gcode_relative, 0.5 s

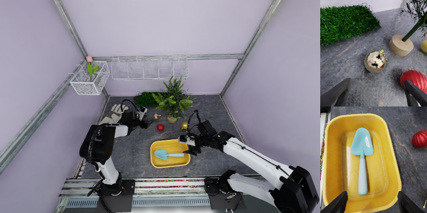R 194 -91 116, 9 65 -75, 100 -8 5, 72. L 422 141 77, 56 -70 -44, -70 -68 19, 79. Camera -52 56 791, 64 -1 -77, -2 -100 0

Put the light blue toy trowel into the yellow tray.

T1 G91 G1 X5.5 Y-48.9 Z32.4 A0.3 B-0.2 C0.3 S93.0
T2 G91 G1 X0.0 Y0.0 Z0.0 A0.0 B0.0 C0.0 S79.6
